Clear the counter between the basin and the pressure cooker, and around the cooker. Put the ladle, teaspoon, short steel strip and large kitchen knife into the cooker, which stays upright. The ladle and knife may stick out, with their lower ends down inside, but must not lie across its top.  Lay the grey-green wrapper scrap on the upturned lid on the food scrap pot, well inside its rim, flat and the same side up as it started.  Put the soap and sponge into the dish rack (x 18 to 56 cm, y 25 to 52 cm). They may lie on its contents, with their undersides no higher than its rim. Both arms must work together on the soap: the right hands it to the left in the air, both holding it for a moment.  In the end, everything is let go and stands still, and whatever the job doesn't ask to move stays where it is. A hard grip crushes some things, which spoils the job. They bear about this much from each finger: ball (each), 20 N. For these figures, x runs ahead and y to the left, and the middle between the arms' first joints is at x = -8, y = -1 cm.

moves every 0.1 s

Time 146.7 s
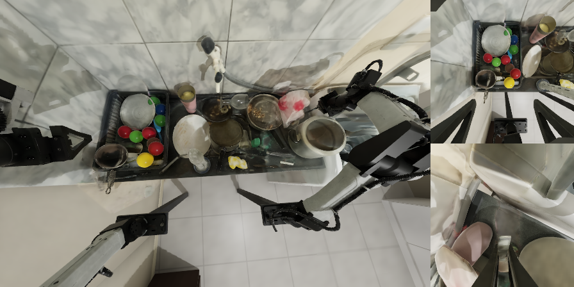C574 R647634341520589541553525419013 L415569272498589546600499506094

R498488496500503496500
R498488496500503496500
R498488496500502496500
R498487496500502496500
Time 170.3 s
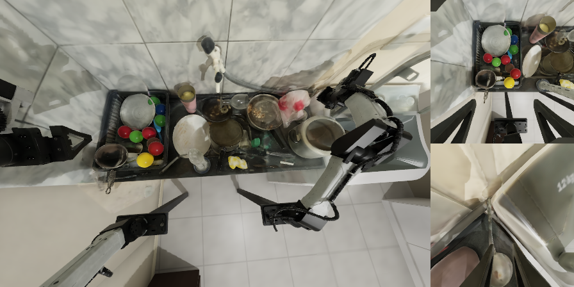C574 R660641358532580551580506441030 L415570272498589546600499506094

R487514507503481513500
R487507507503485510500
R485508506503487509500
R486506507503489508500
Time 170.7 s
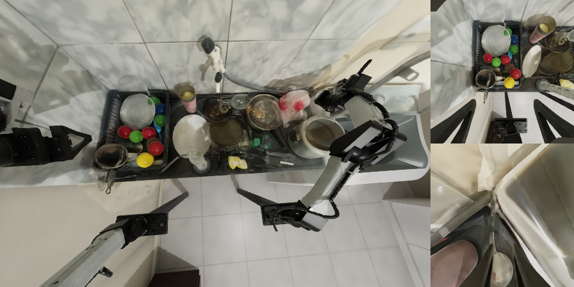C574 R658646358520582553586512450030 L415570272498589546600499506094

R488504507504490507500
R490504506503492507500
R492503505503493506500
R493502505503494506500
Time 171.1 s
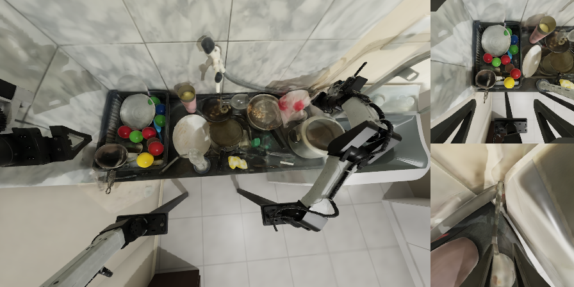C574 R656650359514583554588514455030 L415570272498589546600499506094

R493501504503494505500
R493500504503495505500
R493499505503495505500
R494498505503496505500
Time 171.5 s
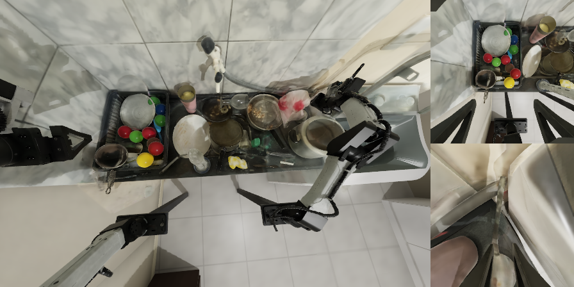C574 R656652359512583554589515457030 L415570272498589546600499506094

R495498504503496505500
R495496504503497504500
R495493504504497504500
R496493504504497504500
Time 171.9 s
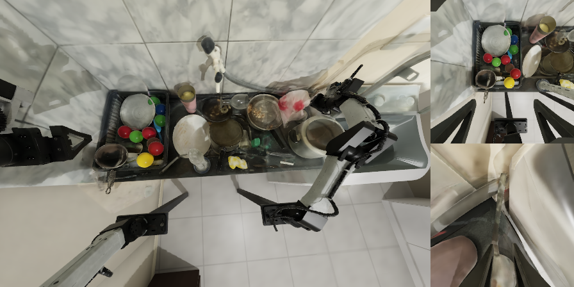C574 R655653359511584554589516457030 L415570272498589546600499506094

R496493504504497504500
R497493504503498503500
R498494503503498502500
R499494503
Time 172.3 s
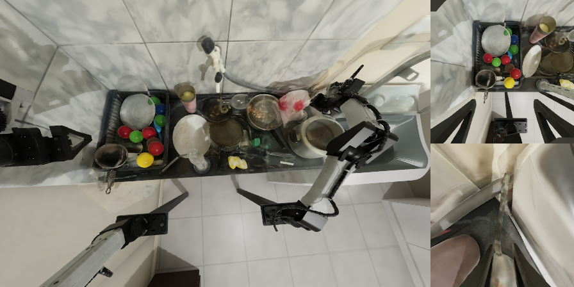C574 R654652359507583555589519459030 L415570272498589546600499506094

R499494503
R501495502
R501495502
R502495502
R502495502
R502495502
R502495502
R502495502
R502496502
R502496502
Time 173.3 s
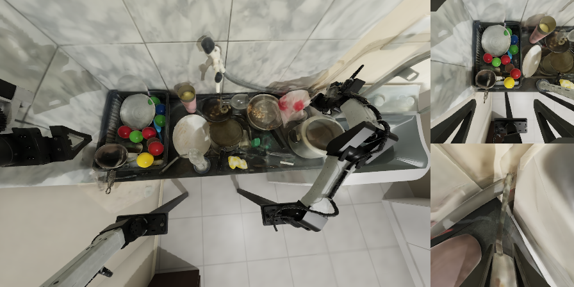C574 R654652359506583556590520460030 L415570272498589546600499506094

R501496501
R501497501
R501498500
R501498500
R501498500
hold
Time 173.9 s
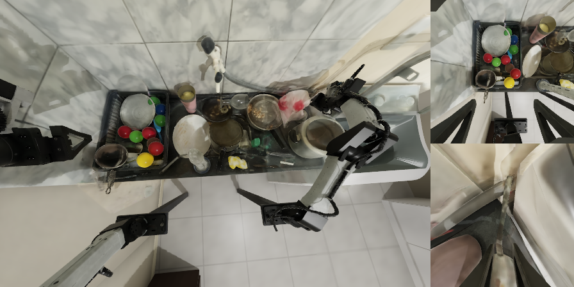C574 R654652360507582557590520460030 L415570272498589546600499506094

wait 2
R498504499499500500500
R496508499499499501500
R494514500498498502500
R491520499498497502500
R489525499497496503500
R487529499497496503500
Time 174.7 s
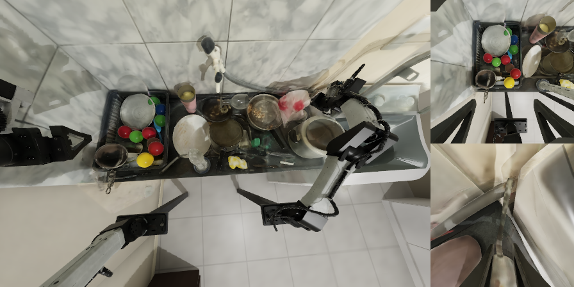C574 R654651360507582557590519462030 L415570272498589546600499506094

R486532499496496504500
R485534499496496504500
R485537498495496505500
R485537497496496505500
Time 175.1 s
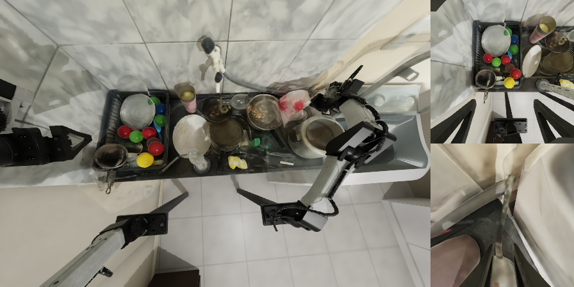C574 R654653360506582557591519463030 L415570272498589546600499506094

R486534498496496504500
R485533498496496504500
R484535497496496505500
R484535497496497505500
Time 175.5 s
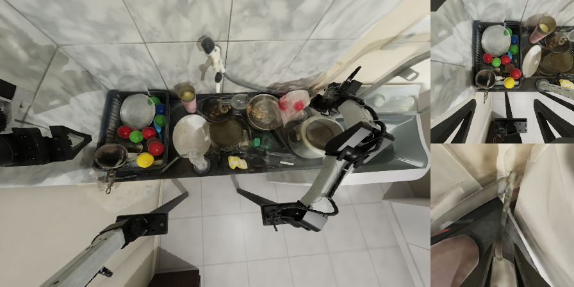C574 R654655360505582557591519464030 L415570272498589546600499506094

R484533498496497505500
R485532497496497504500
R485532497495497504500
R485532497496497504490
